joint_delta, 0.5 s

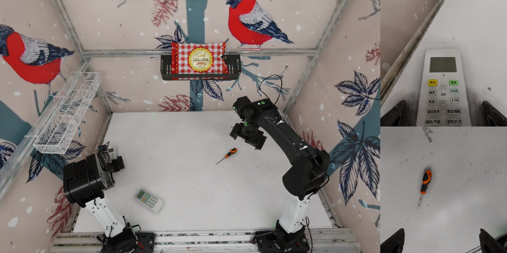R joints 22 110 111 -86 9 56, 355 -192 197, 13 -11 -99, -57 -82 1, 92. L joints 29 109 32 41 11 8, 379 478 13, 80 22 -56, 26 -97 -1, 93. Camera -123 66 884, 64 -1 -77, -1 -100 0

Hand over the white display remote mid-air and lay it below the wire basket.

R500500500500500500501 L513277496288510507501
